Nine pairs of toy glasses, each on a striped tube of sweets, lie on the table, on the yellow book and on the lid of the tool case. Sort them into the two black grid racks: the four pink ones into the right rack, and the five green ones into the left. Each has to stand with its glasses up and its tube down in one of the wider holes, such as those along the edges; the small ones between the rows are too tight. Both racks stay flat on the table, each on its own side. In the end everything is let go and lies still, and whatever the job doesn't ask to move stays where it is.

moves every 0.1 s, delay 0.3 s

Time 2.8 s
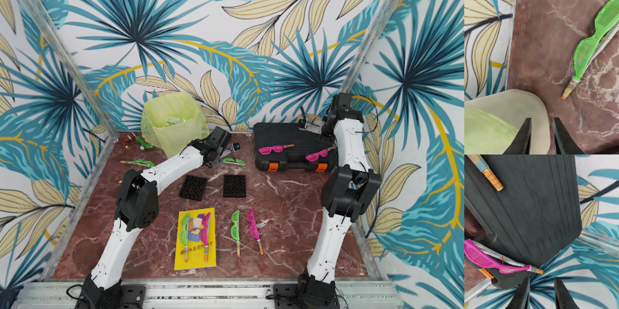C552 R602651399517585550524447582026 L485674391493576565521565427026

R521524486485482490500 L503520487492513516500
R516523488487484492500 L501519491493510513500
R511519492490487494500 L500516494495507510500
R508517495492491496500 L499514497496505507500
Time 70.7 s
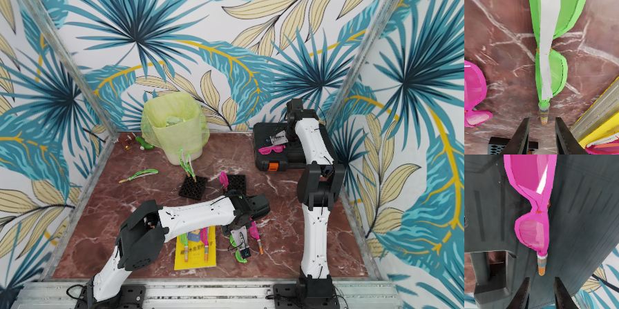C552 R569667401513592536477467592025 L506690314493598516406499466030

R503518504 L496514504499497500500
R504519503 L495512504500497500500
R504519503 L494512504500497500500
R504516503 L494511504500497500500
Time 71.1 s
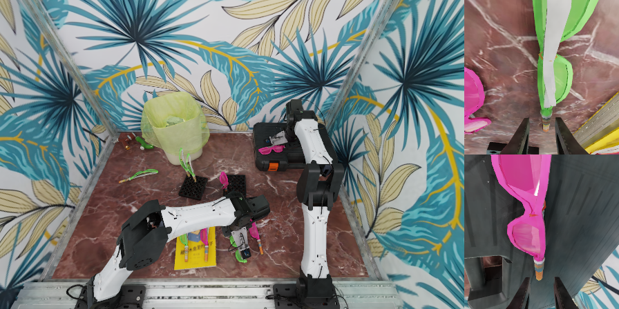C552 R569668402512592537477466591025 L507692314494598516406500465030

R503514503 L495510504500497500500
R503514502 L495508504500497500500
R503512502 L494508504499497500500
R503511502 L494507503499497501500
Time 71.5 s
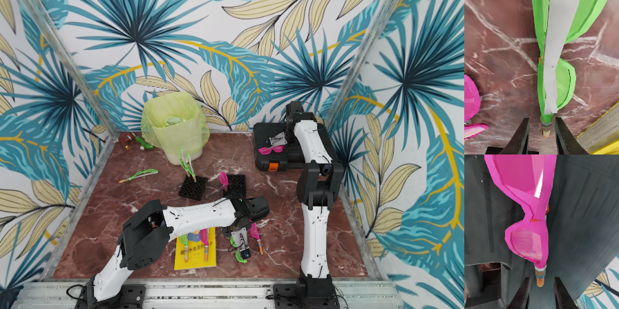C552 R569671403512592537477466591025 L507694314494598516406500465030

R503511501 L494507503499497501500
R503510501 L495505502
R502508501 L497503501
R501506500
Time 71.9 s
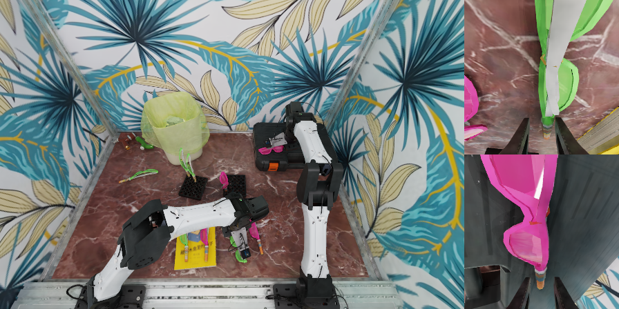C552 R569672403512592537477467591025 L506695315494598516407500464030

R500504500
R500502500
hold
hold
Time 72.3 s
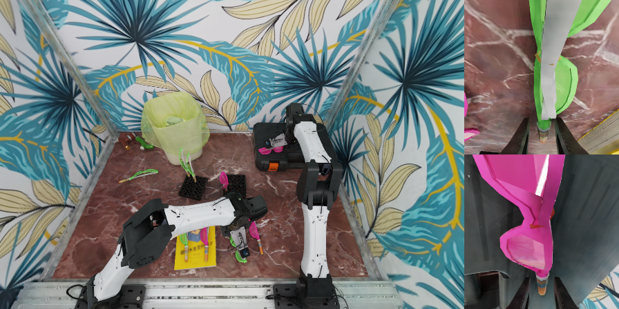C552 R570673403512592536478467592025 L505696315493598516407499463030

R500502500500501500490 L500500500500500500469
R499502500500501500490 L500500500500500500469
R500501500500500500494 L500500499500500500489
L500500499500500500491
L500500499500500500491
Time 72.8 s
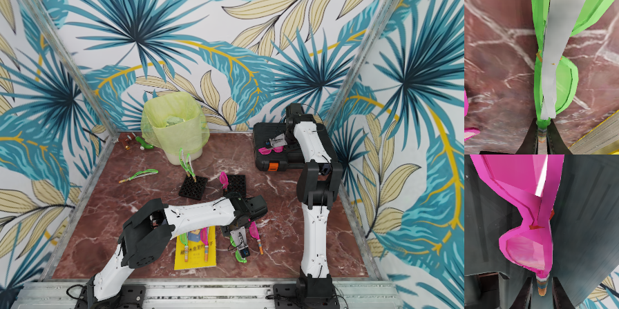C552 R570674403512592536479467592016 L505696315493598516407499463010

L500500499500500500491
R500500499500500500484
R500500499500500500484
R500499499500500500491
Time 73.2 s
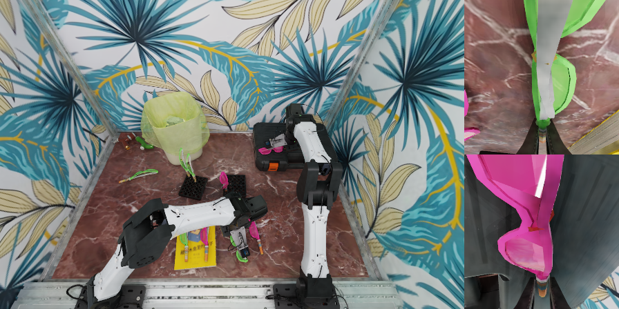C552 R570674403512592536479467592015 L505696315493598516407499463010

R500499499500500499491
R500499499500500499491
R500488499502500499491 L503485502502500496491
R500477500504500499491 L506470504503499492491
R495461495507502504491 L506460507503495485491
R489446491510503508491 L507450511502491478491
R482438487511505514491 L507447514500488473491
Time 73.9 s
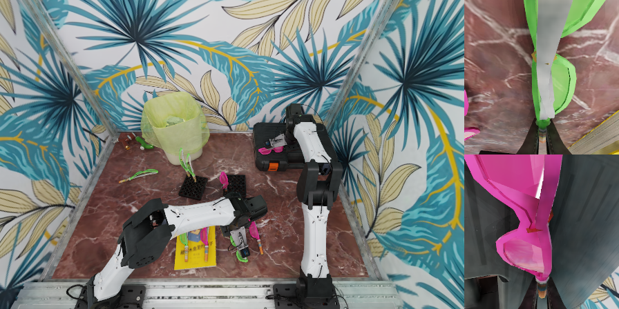C552 R570674404512592537479466592010 L505696315493598516407500462010

R476432487513506518491 L508450516499486471491
R472439486513506521491 L508458514497486471491
R470450484511506523491 L508464511496486471491
R468458485510506523491 L508464510496487470491
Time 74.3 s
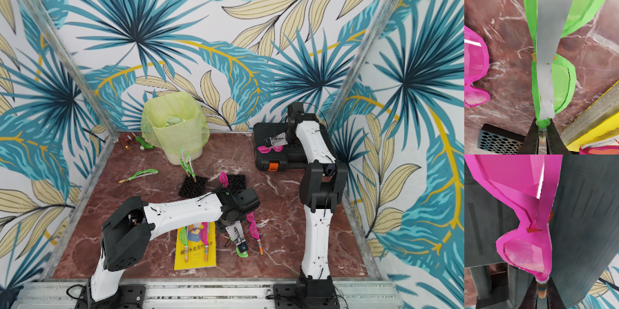C552 R568667400507592539484463592010 L503687318506598516412513454010

R466459487510507524491 L508461511496486469491
R465460488510507524491 L507458511497486468491
R464459488511506524491 L507456512497487467491
R461462488512505525491 L505457511497487467491
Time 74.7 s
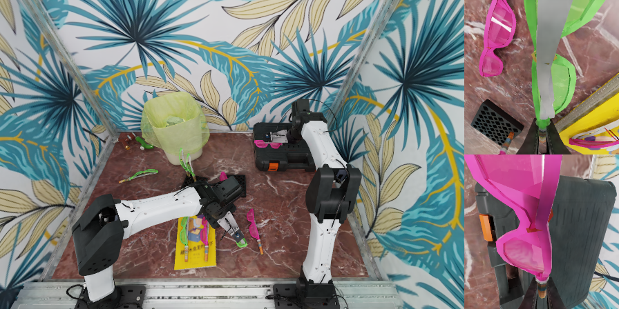C552 R561659393493590543499457590010 L499682320524596513425527440010

R458464489513505525491 L505457512497487467491
R458468491513505525491 L504458512497487467491
R458470494514505525491 L503458513498487467491
R459474497514505525491 L502459515498487467491
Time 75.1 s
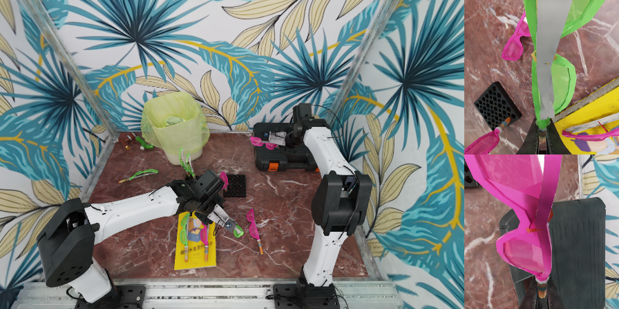C552 R552656385476585546517457589010 L495676322546588514447540425010

R460476500515505525491 L501459517498487468491
R461478504516505525491 L500460520499487468491
R462479507517505526491 L500461522500487468491
R462480511517505526491 L498462525500487468491
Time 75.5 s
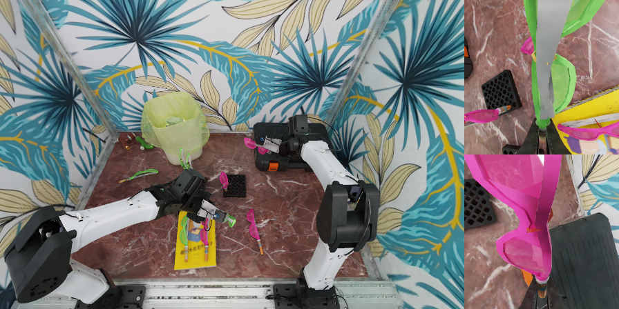C552 R542659379463578551532459585010 L490673325562576518471543415010

R463479514518505526491 L497461527501487468491
R464477514518505526491 L495460530502487468491
R464476512518505526491 L493459530502487468491
R465477508516504527491 L491459531502487469491
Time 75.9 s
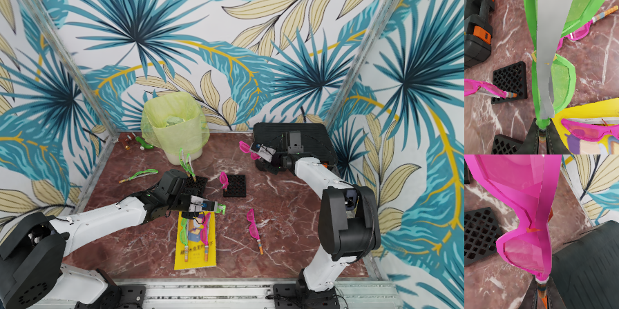C552 R533667377452567557546464581010 L484672330574563525497540408010

R465478505514503527491 L490461531502487469491
R466481500509502527491 L489466530500486472491
R467484494504500526491 L489472528497486474491
R468484488499498523491 L492475527494486477491
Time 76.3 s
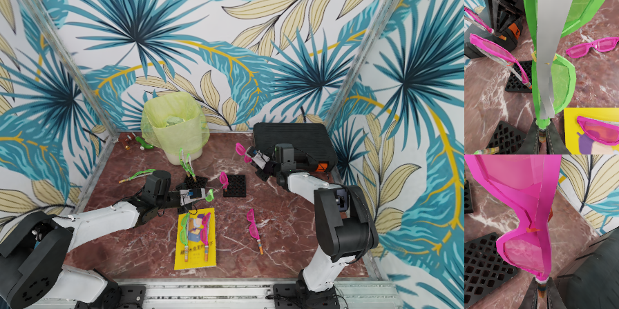C552 R524670375443551564558470575010 L478669337581546537523532408010

R470483484496496521491 L495478527492486479491
R471485482493495518491 L499484526489486483491
R473489480491494516491 L501490524488486487491
R479487486494495512491 L502487521493489491491
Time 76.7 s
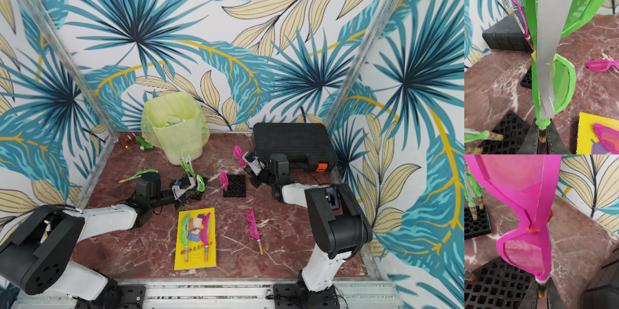C552 R517673371436543563564485576010 L473670343581537545541517411010

R481488489495495510491 L504488524495490494491
R482488492496496508491 L506489525496491495491
R482491492497496507491 L506493524496492497491
R484492493497496505491 L505494519497493497491
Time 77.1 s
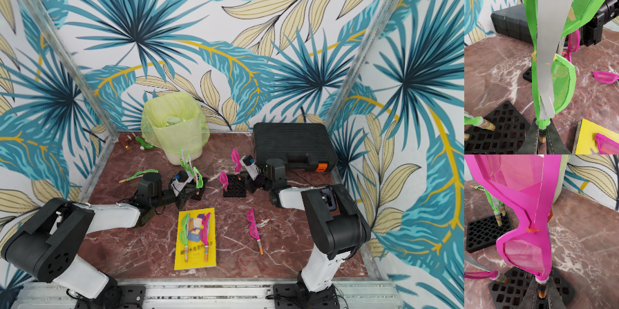C552 R511675364428543555562504578010 L472673347579538549554495416010

R487494496499497504491 L505492516500495498491
R489495499500497503491 L505490515503497498491
R489496500501498503491 L505489516504498498491
R489496501501498503491 L505489516505499498491
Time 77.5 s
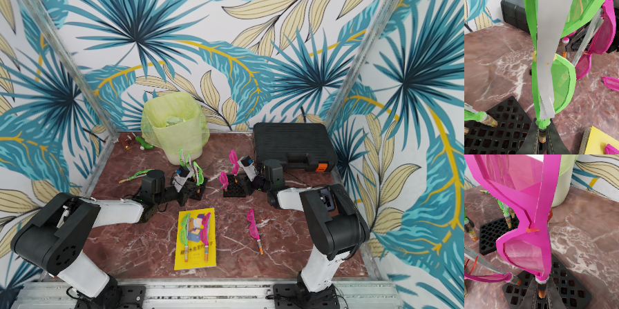C552 R508676362426543551560510579010 L472676350575542550560488421010

R489494502502498503491 L505488517506499498491
R489493502503498503491 L504488517506499498491
R490490503504498503491 L505484516507499498491
R491488504505498503491 L505481516508499497491
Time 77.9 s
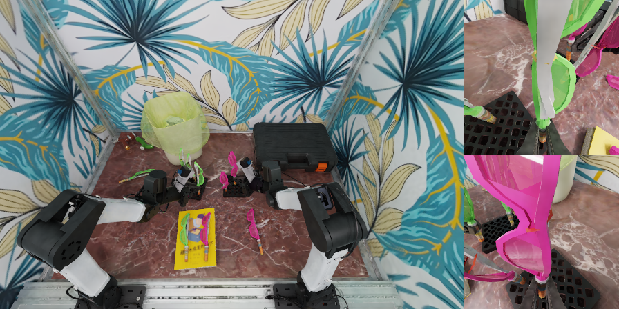C552 R507678361425544549560513579010 L472680351574545550561484423010

R492487504505498502491 L505479516509499497491
R492488504505498502491 L505478516509500497491
R492488504505498502491 L505478516509500498491
R492488504505498502491 L505477516510500497491
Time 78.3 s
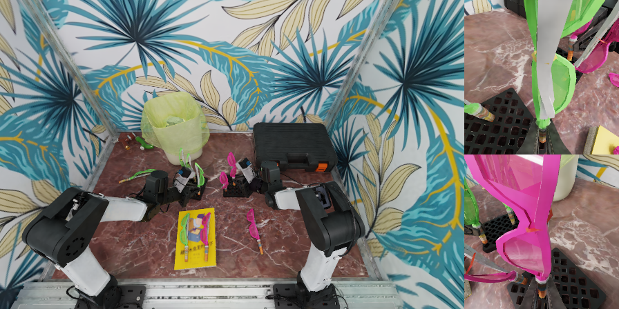C552 R507679360425544549559514579010 L472682351574546549562483423010

R494488504505498502491 L504480513508500498491
R496490505504499502491 L502487508506500499491
R497492505503499502491 L501493504503500500491
R498493504 L500496502
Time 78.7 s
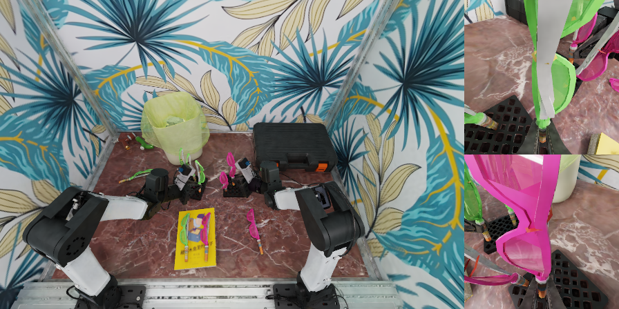C552 R506678360424543548559513580010 L473679353575543551561485423010

R499495503 L500497501
L500498500
L500498500
hold
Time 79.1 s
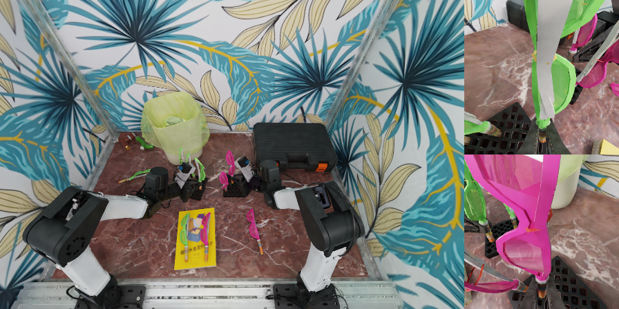C552 R505676361423540549557512581010 L473677355575541552561487422010

hold
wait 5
R498506504 L500502508
R496510506500501499491 L499505515
R496510507 L499508516500500501491
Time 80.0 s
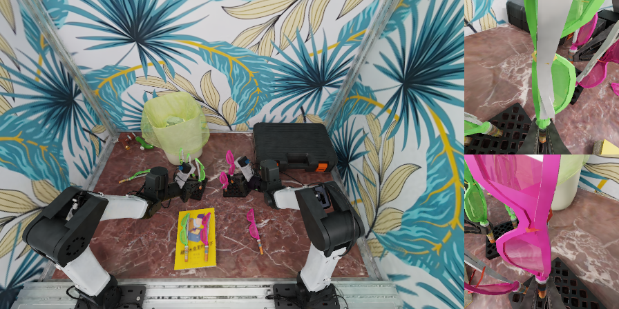C552 R504676362423540549557512581010 L473677355575541552561487422010

R497510505 L498519511
R497507504 L499526504496501502491
R497507504503500500491 L499526502496502501491
R497506503 L500521503
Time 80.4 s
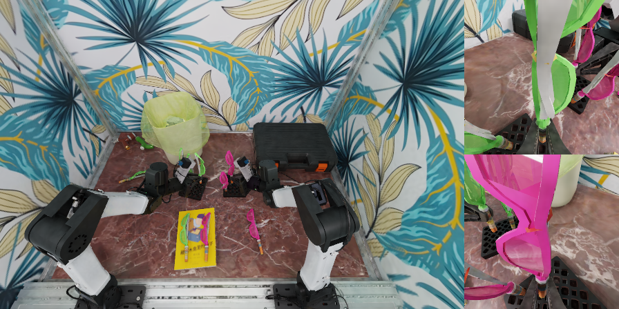C552 R504679363423541548557513581010 L473674360574538555562490422010

R497506502 L500518502
R498506502 L501516500
R498504501 L501514499
R499505501 L502515498
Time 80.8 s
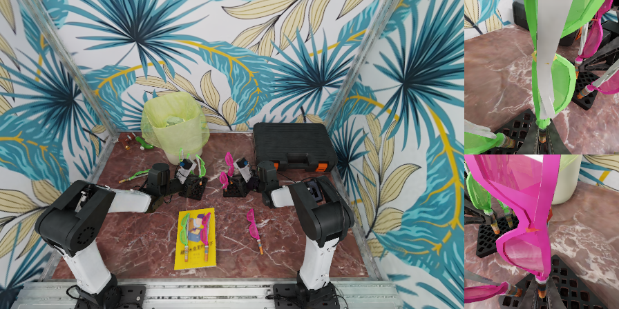C552 R504682364423541548557513581010 L473679361574541554563489423010

R500505500 L502516497
R500504500 L502516497
R500504500 L502515496
R500502499 L501513496
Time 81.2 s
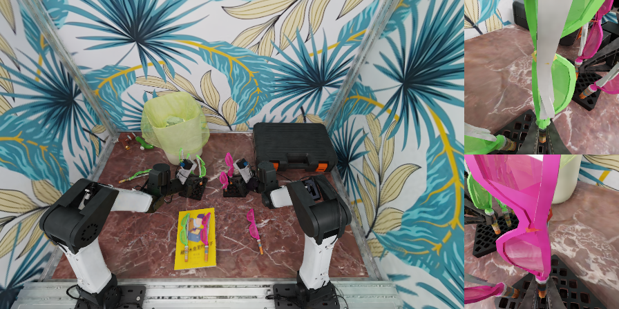C552 R504683364423541549557512581010 L473680362574540554562490422010

R500502499 L501512496
R500502499 L501513495
R500502499 L501513495
R500503498 L501512495
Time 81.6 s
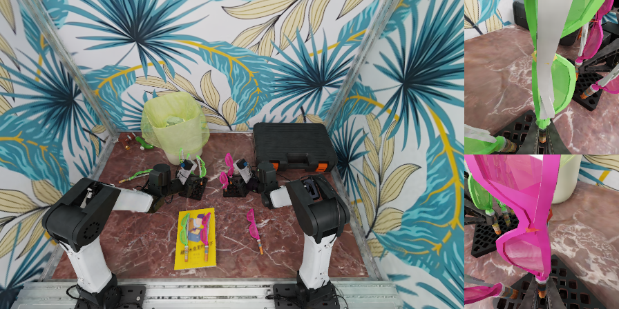C552 R504684364423540549557512581010 L473681362574540554562490422010

R500503498 L501508496
R500503498 L500504497
R500503498 L500502498
R500504498 L499502498
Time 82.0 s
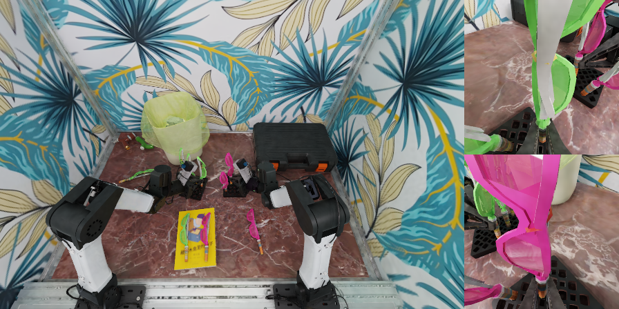C552 R503683365422540549557512581010 L473683361575541553561489422010

R500503498 L499503498
R500502498 L499503498
L499502499
hold
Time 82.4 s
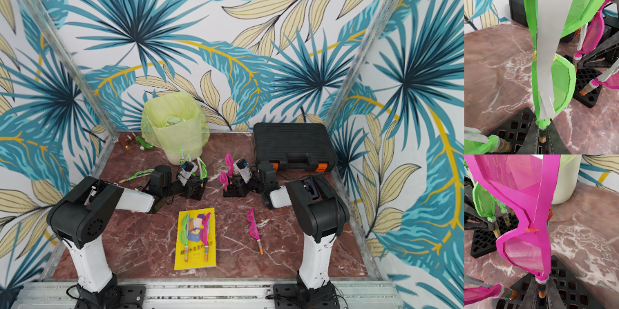C552 R503684364423540549558512581010 L474683361575540552561488421010

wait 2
R499501500 L498503500
R498503500 L497505500
R498504501 L498506501
R499505502 L500504502
R500505503 L500503503
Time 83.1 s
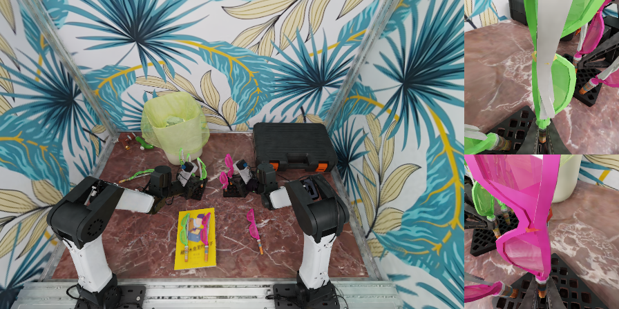C552 R503684364423540549558511581010 L473684361575541552561488422010

R500505504 L500503504
R500505504499501500491 L500503504501499501491
R500505505500501500491 L500503505501499500491
R501506504504501501491 L500504504505499499491
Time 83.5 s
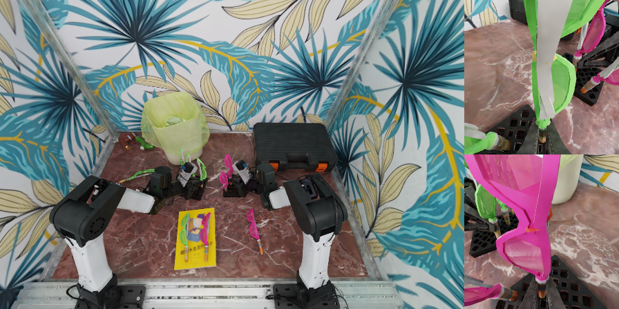C552 R503684364422539550557510581010 L473685361575540552561488421010

R502507502507501502491 L499505502508499498491
R502508499510501503491 L498506499511499497491
R502505498513501504491 L498502499515499496491
R502503499513501504491 L498500500514499496491
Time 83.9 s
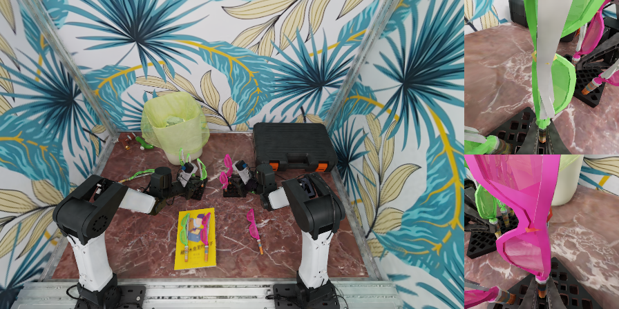C552 R502685365422537551557509582010 L474686361576538553560490421010

R501500500509501503491 L499498501510499497491
R501500501505501502491 L499498502505498499491
L499499502
L499499502
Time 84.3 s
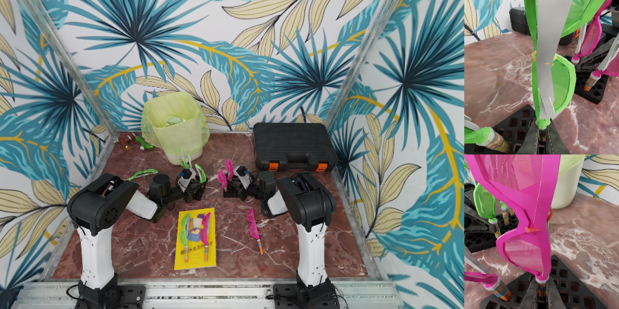C552 R503688364421528554557501582010 L473688360577528557560497420010

L499499502
L499499502
hold
hold
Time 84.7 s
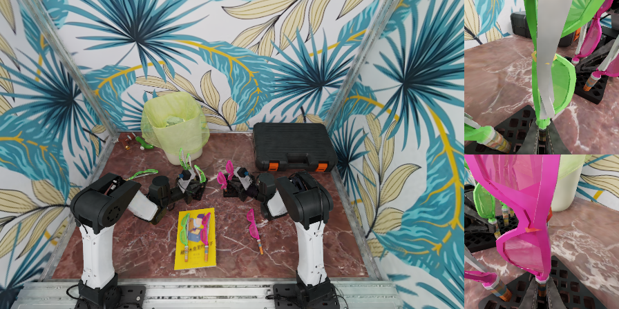C552 R503688364421526556557499582010 L473687360577526558560498420010

hold
hold
hold
hold
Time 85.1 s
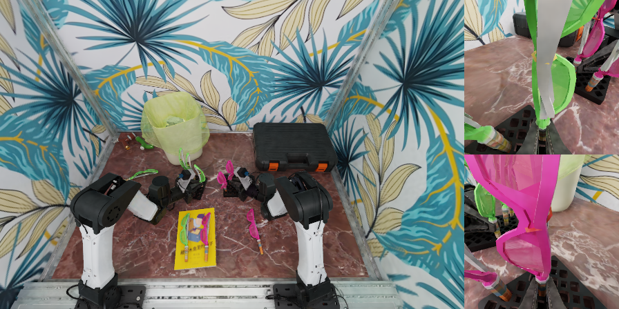C552 R503688364421526556558499582010 L473687361576526559561499421010

R501501500499500500517 L500500500500501500517
R501501500499500500517 L500500500500501500517
R501501500499500500514 L501500500500501500513
hold
hold
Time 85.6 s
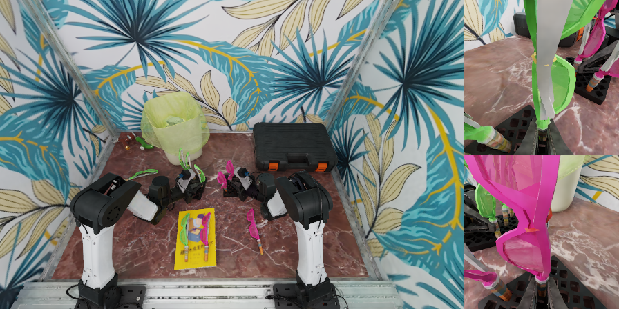C552 R503688364421526556558499582018 L473687361576526559562499421018

hold
R513496492 L491497492
R525492484 L481493484
R523490484 L480492484
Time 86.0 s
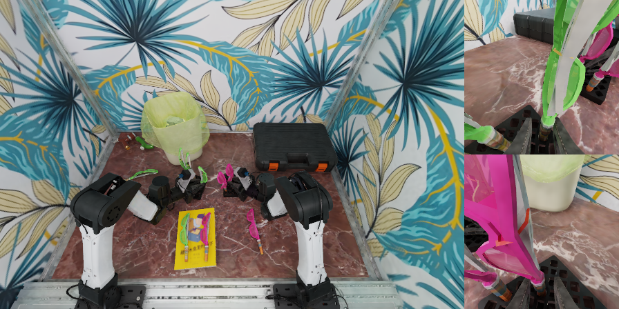C552 R503688364421526556558499582025 L473687361576526559562499421025

R524476489498501498500 L483480485499501502500
R523466492496501496500 L489475485497503505500
R526459489494501495500 L489475479493504507500
R526462483488503494500 L488482476488505512500
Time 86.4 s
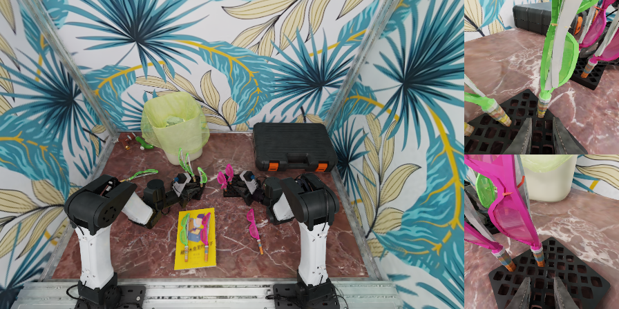C552 R511689360423530557560504580025 L467688356576529558562497421025

R523474474479504492500 L486493471482505516500
R513491474480502493500 L489505475483504514500
R506495471477503492505 L486506477482504515505
R502495470475505491505 L481505478481503518505
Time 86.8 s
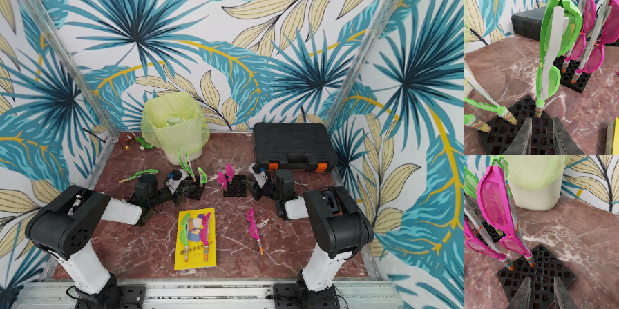C552 R519673357427535559564506576025 L465677351575537554558500419025

R493487466474507489500 L472499482482503521500
R484482464475508488500 L466492487484503523500
R479489463475509487500 L458498492484503524500
R479497463474511485500 L454504492482503525500
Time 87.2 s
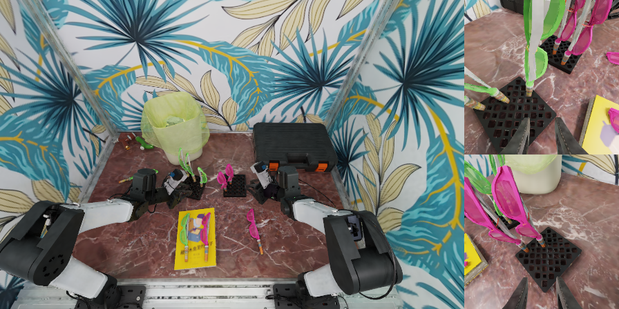C552 R519670349432553551568517571030 L461676347571555545555497417029

R489500472480511488500 L463507489485502520500
R489497474482512488500 L462510491485503519500
R487496474484513487500 L459511493484503520500
R484492478487511489500 L461507499486503518500
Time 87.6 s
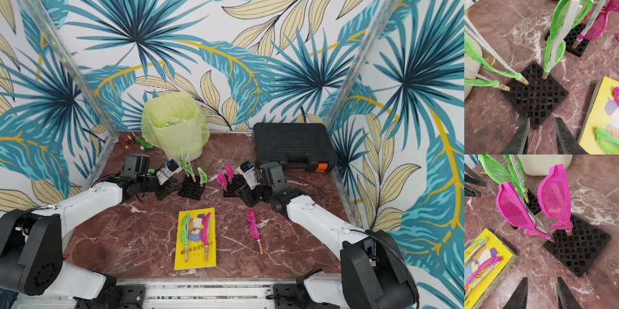C552 R510667339440569541572524565030 L451672350560570539555501416029

R483494476486511489500 L459502501487503518500
R488499475484513488500 L458502499486504518500
R490500476486512488500 L460502498487503516500
R490499473485512488500 L457501497486503517500
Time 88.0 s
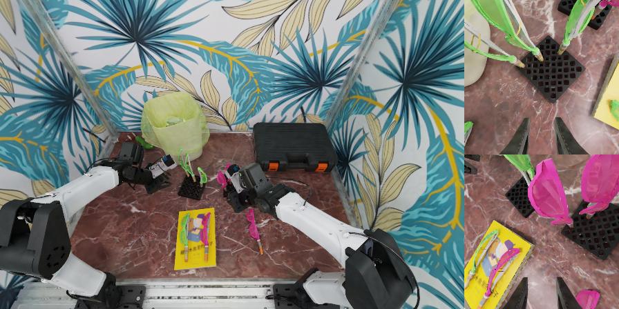C552 R502666331452581533580525555030 L440673353546584530552502415030

R492499472485513487500 L455499495485504519500
R494498476486511489500 L461498495486504517500
R494499474486511489500 L459498494486504518500
R494501472484512487500 L456498491484504519500
